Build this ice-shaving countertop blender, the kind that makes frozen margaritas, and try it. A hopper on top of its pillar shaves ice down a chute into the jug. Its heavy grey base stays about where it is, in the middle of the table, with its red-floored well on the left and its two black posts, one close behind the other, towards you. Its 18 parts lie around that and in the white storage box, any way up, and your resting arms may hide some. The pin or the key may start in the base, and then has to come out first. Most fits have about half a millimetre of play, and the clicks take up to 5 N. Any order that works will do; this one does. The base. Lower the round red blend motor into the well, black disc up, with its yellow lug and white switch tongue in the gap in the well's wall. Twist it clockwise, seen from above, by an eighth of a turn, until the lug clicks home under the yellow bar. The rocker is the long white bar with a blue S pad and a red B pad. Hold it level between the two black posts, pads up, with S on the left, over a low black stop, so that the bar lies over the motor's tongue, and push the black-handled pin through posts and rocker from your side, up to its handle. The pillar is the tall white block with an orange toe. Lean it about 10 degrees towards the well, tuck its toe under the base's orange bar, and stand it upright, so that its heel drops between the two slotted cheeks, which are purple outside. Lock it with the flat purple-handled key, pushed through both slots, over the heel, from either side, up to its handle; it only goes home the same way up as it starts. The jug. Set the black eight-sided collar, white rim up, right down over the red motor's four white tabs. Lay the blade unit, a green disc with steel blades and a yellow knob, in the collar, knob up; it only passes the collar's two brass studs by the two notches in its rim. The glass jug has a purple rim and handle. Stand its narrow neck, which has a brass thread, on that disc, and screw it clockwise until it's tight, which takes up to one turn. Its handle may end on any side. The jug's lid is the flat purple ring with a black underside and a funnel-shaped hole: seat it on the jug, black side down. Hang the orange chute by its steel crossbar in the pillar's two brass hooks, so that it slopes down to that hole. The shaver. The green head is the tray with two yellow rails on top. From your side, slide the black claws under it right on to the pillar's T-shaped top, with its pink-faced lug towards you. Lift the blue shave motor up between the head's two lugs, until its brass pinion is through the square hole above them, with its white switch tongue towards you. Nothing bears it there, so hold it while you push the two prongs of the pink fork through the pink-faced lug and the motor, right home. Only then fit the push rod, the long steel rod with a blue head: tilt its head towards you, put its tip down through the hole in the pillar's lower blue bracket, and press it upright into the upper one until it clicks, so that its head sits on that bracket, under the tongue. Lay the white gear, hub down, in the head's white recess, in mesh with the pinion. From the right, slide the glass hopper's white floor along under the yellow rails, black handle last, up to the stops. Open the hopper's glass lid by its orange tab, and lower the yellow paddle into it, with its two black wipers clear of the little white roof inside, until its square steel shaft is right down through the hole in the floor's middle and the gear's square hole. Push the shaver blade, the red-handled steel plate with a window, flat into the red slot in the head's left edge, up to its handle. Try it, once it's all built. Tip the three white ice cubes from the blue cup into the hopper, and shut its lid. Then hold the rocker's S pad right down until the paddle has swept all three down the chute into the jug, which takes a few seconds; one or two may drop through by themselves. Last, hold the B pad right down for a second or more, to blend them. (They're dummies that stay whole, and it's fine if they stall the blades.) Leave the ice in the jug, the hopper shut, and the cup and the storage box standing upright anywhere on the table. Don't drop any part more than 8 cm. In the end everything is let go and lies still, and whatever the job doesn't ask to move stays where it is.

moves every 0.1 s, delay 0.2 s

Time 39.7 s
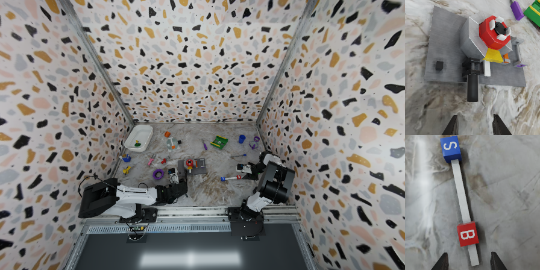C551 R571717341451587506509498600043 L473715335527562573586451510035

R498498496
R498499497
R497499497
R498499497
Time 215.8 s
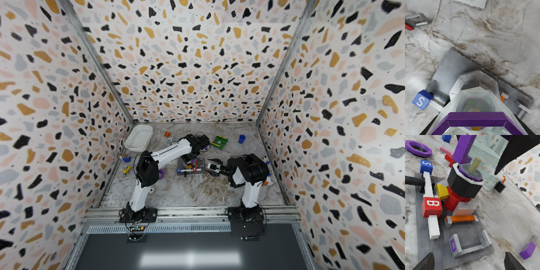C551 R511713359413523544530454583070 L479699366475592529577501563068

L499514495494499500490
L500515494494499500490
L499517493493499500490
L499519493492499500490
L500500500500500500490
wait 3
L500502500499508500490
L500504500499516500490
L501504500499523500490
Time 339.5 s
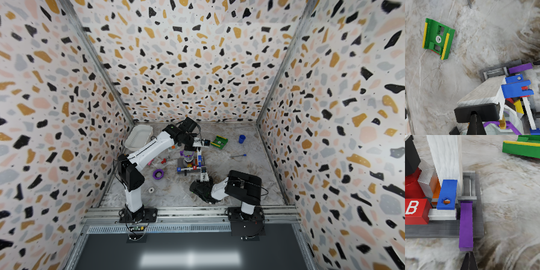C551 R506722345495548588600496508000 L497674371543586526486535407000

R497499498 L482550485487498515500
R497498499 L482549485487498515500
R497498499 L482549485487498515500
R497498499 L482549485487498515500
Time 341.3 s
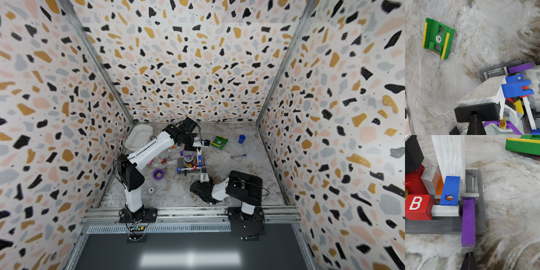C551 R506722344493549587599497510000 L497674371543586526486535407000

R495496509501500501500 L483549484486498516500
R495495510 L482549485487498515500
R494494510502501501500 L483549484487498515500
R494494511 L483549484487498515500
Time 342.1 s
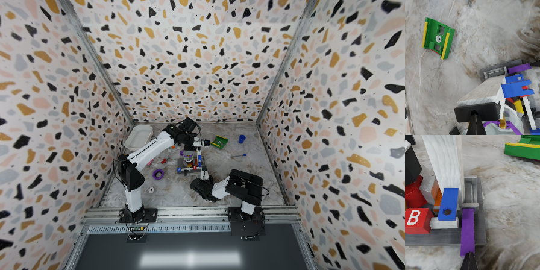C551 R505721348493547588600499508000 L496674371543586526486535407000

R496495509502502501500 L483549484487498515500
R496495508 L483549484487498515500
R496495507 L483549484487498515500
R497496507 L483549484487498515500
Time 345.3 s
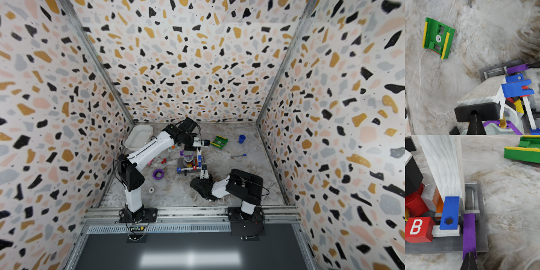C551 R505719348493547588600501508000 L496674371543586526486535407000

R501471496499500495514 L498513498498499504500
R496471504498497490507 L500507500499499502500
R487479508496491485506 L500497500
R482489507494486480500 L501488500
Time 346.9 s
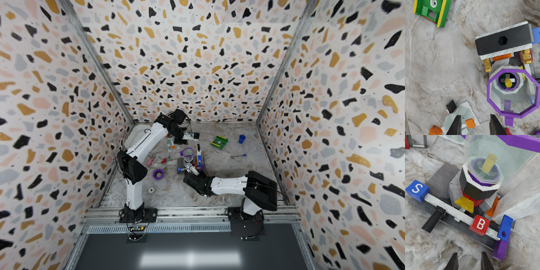C551 R491706342474563573581472552025 L478674380534592519489524403033

R488499497497488493500 L472501498
R489499496497488493500 L473502497500501499517
R490501495496486492500 L473504493499502499517
R488500494496484491500 L467509490498501499509
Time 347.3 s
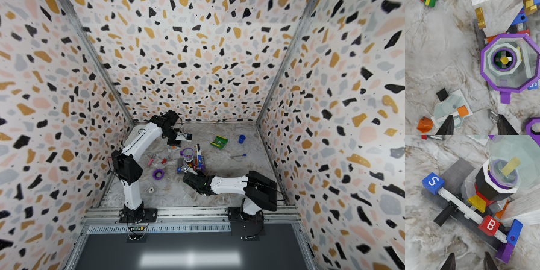C551 R488707341471567568572468562029 L467678380531594515490519402049

R490499496497488493500 L474503493
R490498496497488494500 L475503491500501498517
R491499496496486493500 L474505489500502498517
R490499495495484492500 L468510485498501498509
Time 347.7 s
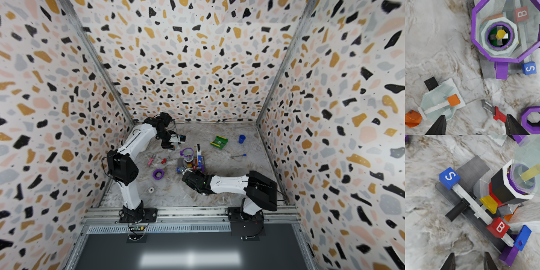C551 R486707339468571562561466571029 L457683379531595511492514401064

R491498497496488494500 L475504489
R492498497495487495500 L477505487499501498517
R494499496494486494500 L477506483499501497516
R494498496493484493500 L471511477497501496509
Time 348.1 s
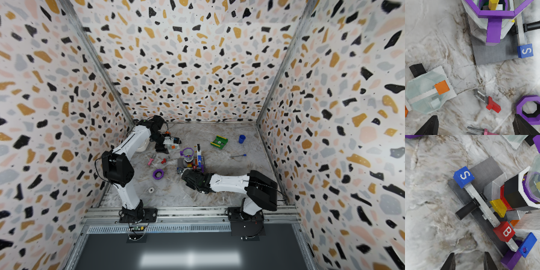C551 R485707337465575556551465579029 L447688377531595508493510401079

R493497497495487495500 L477505483499500497500
R494495498494487496500 L480506482499501497500
R497495499493485496500 L480508478499501496500
R498492500491484496500 L475513471497500496500
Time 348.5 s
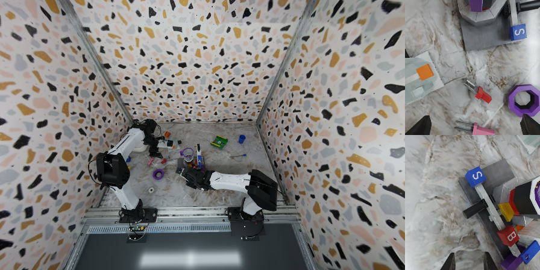C551 R484706336463580548539467586029 L438693373532594505496507400091

R497493499493487497500 L480507479498500497500
R498486500493485498500 L483506478499500496500
R502481503493483498500 L484509474499501495500
R505474508493482499500 L480514465497500494500
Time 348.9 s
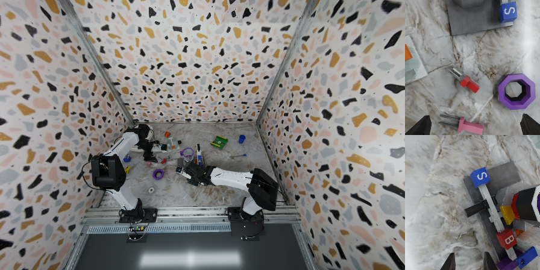C551 R484705337461584539529471591029 L430698368535594502498503400091

R503479504495485500500 L485508474499500495500
R505474502497485502500 L489508474500500495500
R509469504498485502500 L490509470500500494500
R512459510499484504500 L487513461498499493500
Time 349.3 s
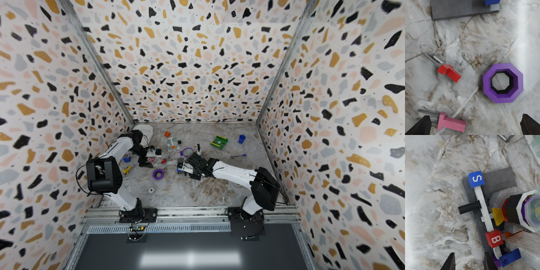C551 R486699341458586530518475595029 L423703361538592500501499400091

R507466509500488504500 L490508471499499494500
R510468505501488504500 L500510478500501495500
R514470502501488503500 L506514482501501496500
R518462506502488504500 L508519478500500495500
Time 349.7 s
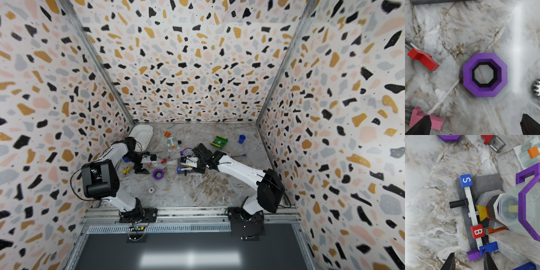C551 R490689346453584527510475596029 L417708352543590499505497400091

R522457510504492505500 L510518483500500496500
R523457508504493505500 L511515491
R525462505502495504500 L512513496
R517474501500495503500 L511509496
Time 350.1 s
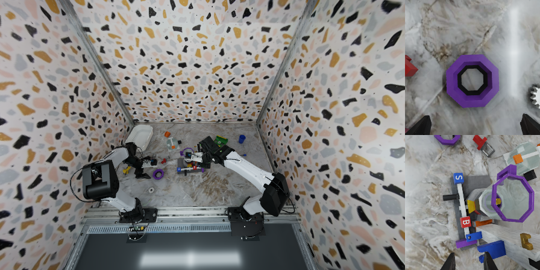C551 R497680350449581528506471596029 L418714348546589498504495400091

R518483508498500503500 L510505494
R521490516496504503500 L508501493
R525491524495507504500 L507501491
R521498530494508504500 L508501490497500498500
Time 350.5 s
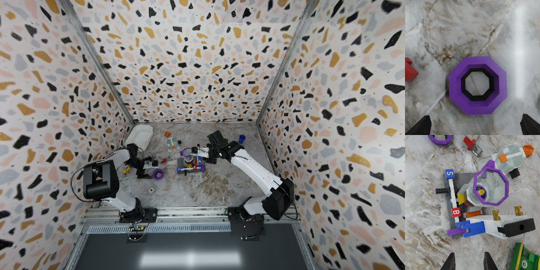C551 R505672353448580530508469595029 L419717349546589501504499400091

R514508532493507504500 L508501489497500498500
R511517534491507503500 L508501489497500498500
R505511524494504503500 L508500489497500498500
R505508526496505504500 L507500489497500498500
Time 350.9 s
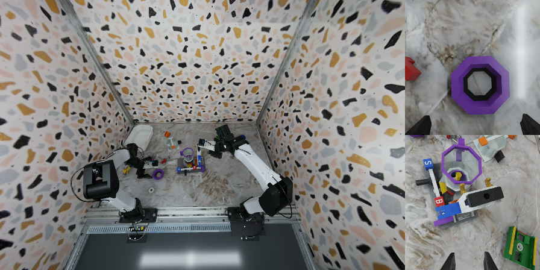C551 R514674363451581533521474594029 L419717349546589502504500400091

R507508529497506506500 L507500489497500498500
R510513537495508506500 L507500489497500498500
R507511530496506505500 L507500489497500498500
R507511528496506505500 L507500489497500498500
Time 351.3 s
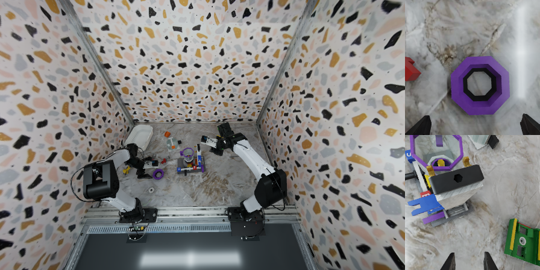C551 R518679370453582532528479594029 L419717349546589502504500400091

R509511528496507506500 L506499491
R513516533496509506500 L505498494
R510513527496507505500 L503497496
R511515525496506505500 L502498497
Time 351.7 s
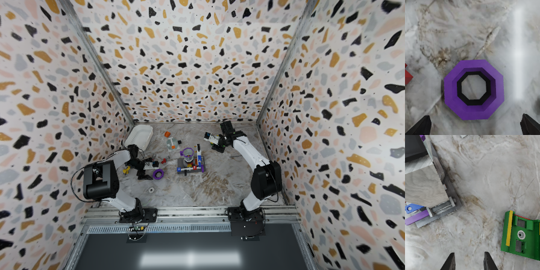C551 R523685378456583533537484592029 L421717348547588500504498400091

R513515527496507506500 L501499497
R517519531496509506500 L501499497
R513515525497507506500 L501500497
R513516523497506506500 L500500497
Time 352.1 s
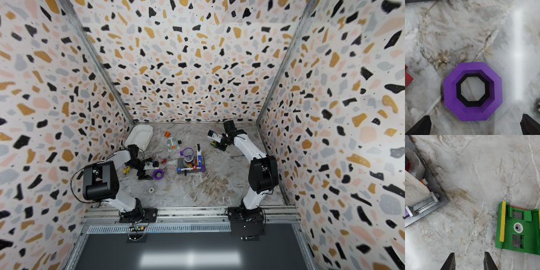C551 R529692385458585533546488588029 L421717347547588500504498400091

R515516524497507506500 L500500497
R519522526496508506500 L500499498
R515518521496507505500 L500499498
R508518519497505505500 L500499498
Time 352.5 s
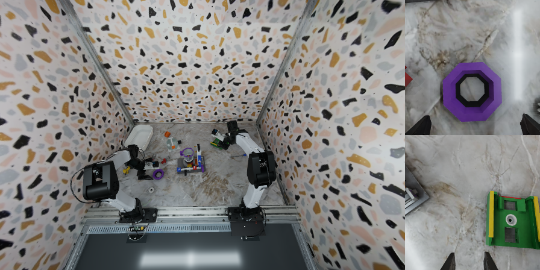C551 R535698391459585534554492584029 L421717347547588500504498400091

R501515518499503506500 L500499498
R500517519499503505500 L500499498
R500517517499502505500
R500512513499502505500
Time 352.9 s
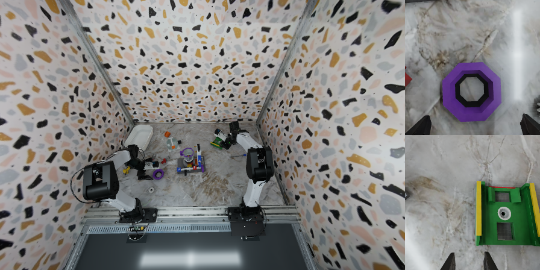C551 R539705395461586533559495581029 L421717347547588500504497400091

R498509512500501505500
R496507510500500504500
R494510509499500504500
R493512508498500504500
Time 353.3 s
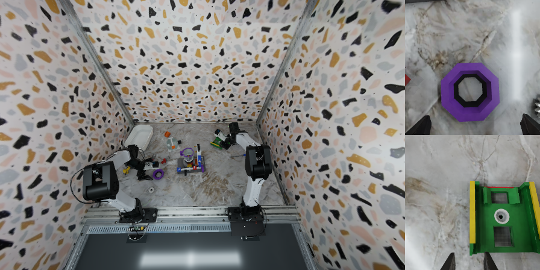C551 R539708398461585534561496579029 L421717346547588499504497400091

R493512508498500504500
R493511508499499504500
R493508507499499503500
R493505505499499503500
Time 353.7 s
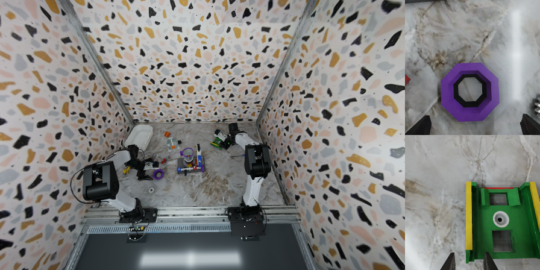C551 R539711399461585534562497579029 L421717346547588499504497400091

R494504504499499503500
R495504504499499503500
R495504504499499503500
R495504503498499503500
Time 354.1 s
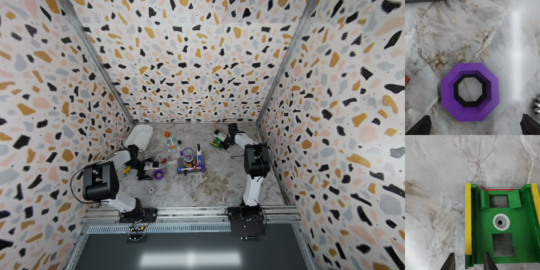C551 R539712400461585535562496579029 L421717346547588499504497400091

R496504503498499503500
R496504503498499503500
R495504503498499503500
R495504503498499503500
R496504503498499503500
R496505503498499503500
R495504503498499503500
R496504503498499503500
R496504503498499503500
R495504503498499503500
R495504503498499503500
R496505502498499503500
R496504503498498503500
R495504503498498503500
R495504503498498503500
R496504502498498503500
R496504502498498503500
R495504502498498503500
R496504502498499503500
R495504502498498503500
R496504502498498503500
R496504502498498503500
R495504502498498503500
R495504502498498503500
R496504502498499503500
R496504502498498503500
R496504502498498503500
R496504502498499503500
R495504502498499503500
R496504502498498503500
R496504502498498503500
R496504502498498503500
R495504502498498503500
R495504502498498503500
R496504501498499503500
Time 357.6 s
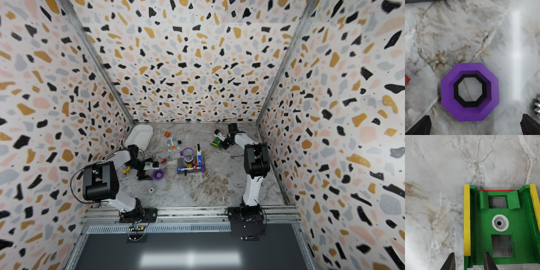C551 R538712400460585535562496578029 L421717346547588499504497400091

R497502500
R497502500
R497502501
R497502501
R497502501
R497502501
R497502501
R498502500
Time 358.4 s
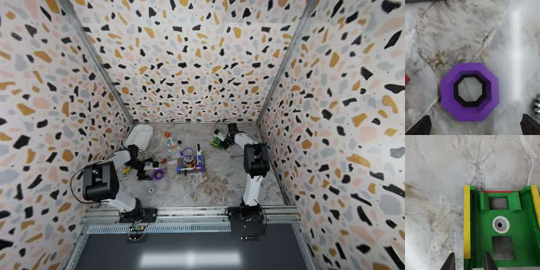C551 R538712401460585535562497579029 L421717346547588499504497400091

hold
hold
hold
hold
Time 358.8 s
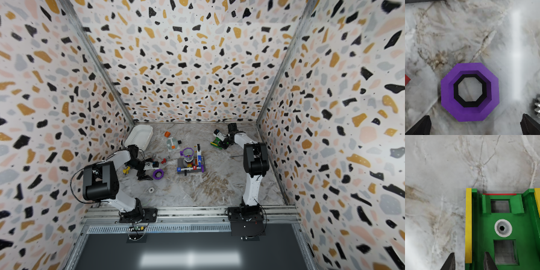C551 R537713401458584534561499579029 L421717346547588499504497400091

hold
L504508500500499499500
L507514501501498497500
L509518500501498496500
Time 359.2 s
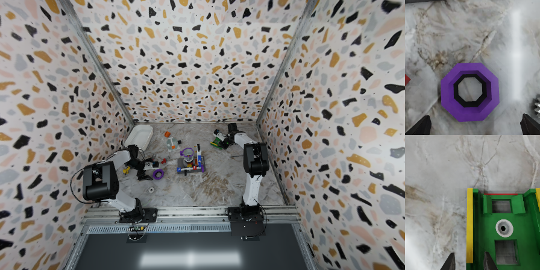C551 R537713401458584533561499579029 L421717347547588499504497400091

L512518499500499496500
L513516501500499496500
L512515501499499496500
L511514499498499496500
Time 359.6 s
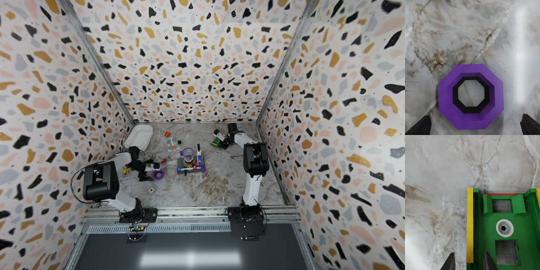C551 R537713401458584533561500579029 L422720347547588502505500400091

L510513499498499497500
L511513498498500497500
L511514497497500497500
L509512496497499497500
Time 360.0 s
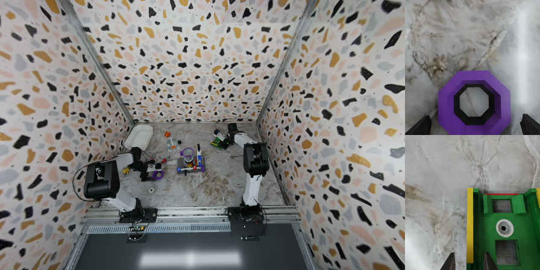C551 R537713401458584533561500579029 L424723348548588503505501400091

L508509496497499496500
L507506496497499497500
L506505496497500497500
L506505496497500497500
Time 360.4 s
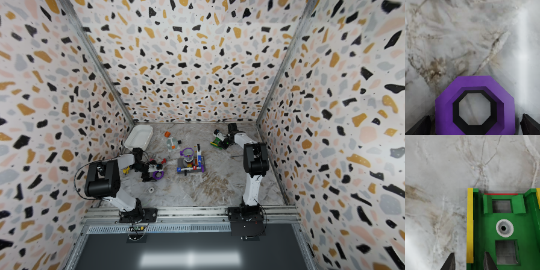C551 R537713401458584533561500579029 L425725348547588503506501400091

L506505496497500497500
L506505496497500497500
L506505495497500497500
L506505496497500497500
L506505496497500497500
L506505496497500497500
L506505496497500497500
L506505496497500497500
L505505496497500497500
L504503497
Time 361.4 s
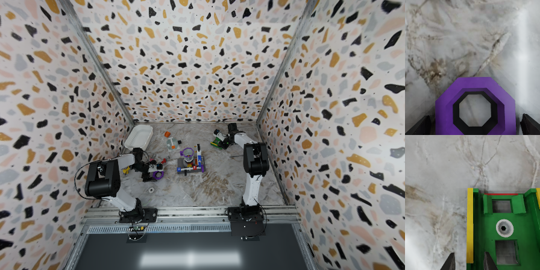C551 R537713401458584533561500579029 L425725348548588503506500400091

L502502497
L502501498
L501501498
L501501498
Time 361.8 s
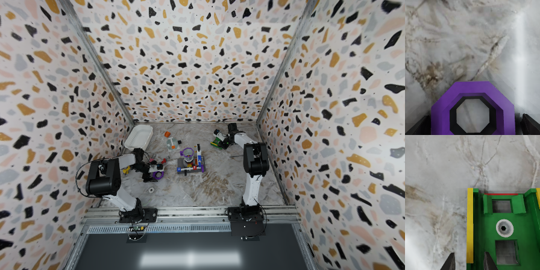C551 R537713401458584533561500579029 L426726347549587501506498400091

L501501498
L501501498
L501501498
L501501498
L501501498
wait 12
L502500502
L504500504
L503500504
L501500504
L499500504
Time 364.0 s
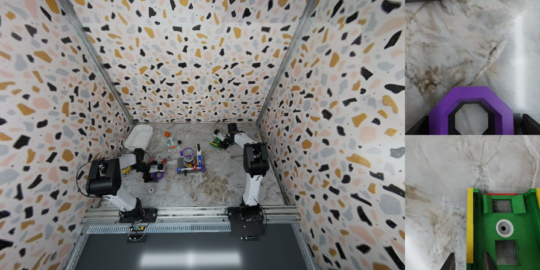C551 R537713401458584533561500579029 L428726347551586501505498400091

L498500503
L498500503
L498500503
L498500503
L497500503
L497500503
L497500503
L497500503
L497500503
L497500503501500502460
L497500502501500502460
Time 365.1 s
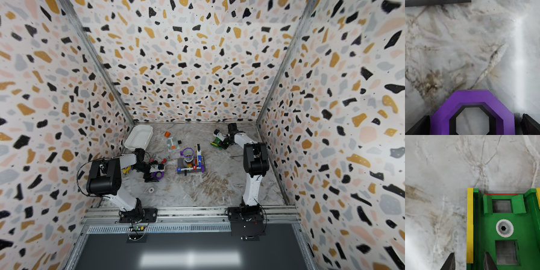C551 R537713401458584533561500579029 L428726347551586501505497400091

L498500501500500502460
L498500501500500501460
L498500501500500501460
L498500501500500501460
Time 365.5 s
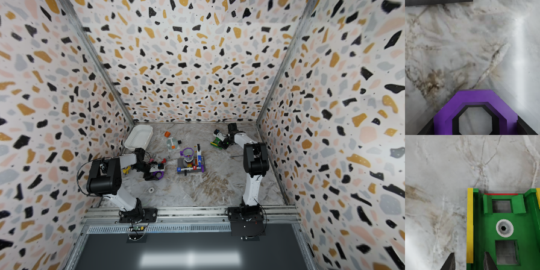C551 R537713401458584533561500579029 L428726348551586501506497400072

L498500501
L498500501
L498500501
L498500501
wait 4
L499491500
L499482500
L501470501
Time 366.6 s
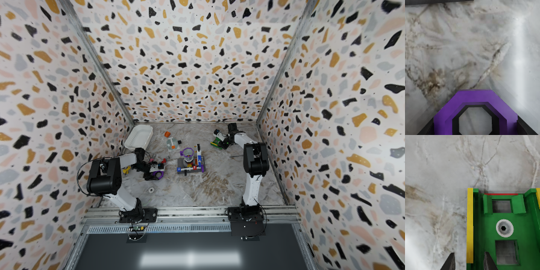C551 R537713401458584533561500579029 L428726348551586500506497400072

L502460501
L508454509501498500490
L513454514499496502490
L522453521497493503490
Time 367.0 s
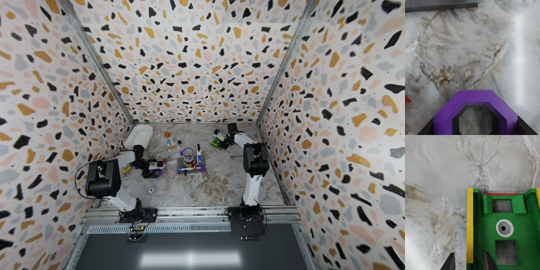C551 R537713401458584533561500579029 L427719350549587501506498400072

L527451525496490504490
L531450524496488504490
L533452522495486504490
L536456516494484503490
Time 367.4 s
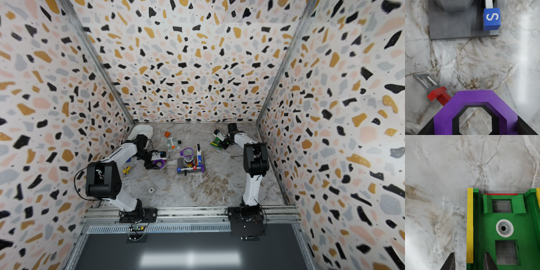C551 R537713401458584533561500579029 L433704360544590505509501400072

L539458514494482503490
L544461511495481501490
L548464510497479501490
L546473507498480499490
